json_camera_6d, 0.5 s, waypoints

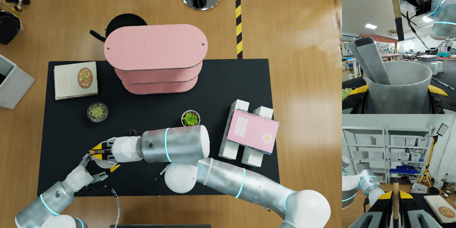R -266 134 829, -96 13 26, -9 -98 16, 12. L -266 177 1025, 72 -63 31, 68 72 -13, 110. Camera 1207, 0 -18 -98
{"right": {"position": [-0.266, 0.134, 0.829], "rotation": [-0.274, -0.132, -0.953, -0.089, -0.983, 0.162], "gripper": 0.012}, "left": {"position": [-0.266, 0.177, 1.025], "rotation": [0.141, -0.305, -0.942, 0.684, 0.718, -0.130], "gripper": 0.110}}

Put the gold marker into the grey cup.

{"right": {"position": [-0.274, 0.165, 0.953], "rotation": [-0.291, -0.145, -0.946, -0.091, -0.980, 0.178], "gripper": 0.000}, "left": {"position": [-0.265, 0.177, 1.024], "rotation": [0.141, -0.304, -0.942, 0.683, 0.718, -0.130], "gripper": 0.069}}
